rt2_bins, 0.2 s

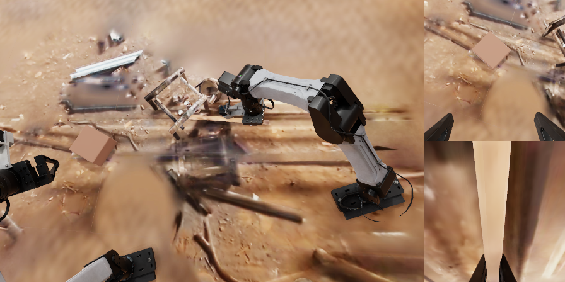R 336 -162 26, -9 -12 -99, 90 -43 -3, 15. L 281 439 310, 49 -2 -87, -3 -100 0, 94. Camera 3 -18 855, 35 3 -94, -28 -95 -14

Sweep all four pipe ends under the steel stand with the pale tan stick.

0 119 109 134 125 128 136 254 128 128 128 128 128 128 0
